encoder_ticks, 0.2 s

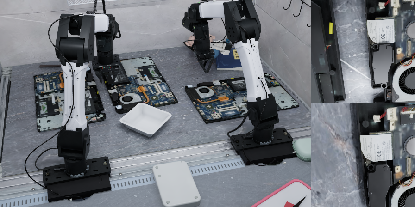R joints 13 125 105 -74 8 105, 400 -242 80, -4 -15 -99, -100 5 3, 43. L joints -25 111 91 -63 -3 -23, 367 155 103, 13 0 -99, -1 -100 0, 43. Camera -885 269 880, 79 -19 -58, -23 -97 0
2191,3467,3243,1203,2142,3238,43,1765,3315,3080,1337,2009,1792,43

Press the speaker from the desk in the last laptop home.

2187,3439,3252,1187,2145,3240,43,1765,3315,3080,1337,2009,1792,44
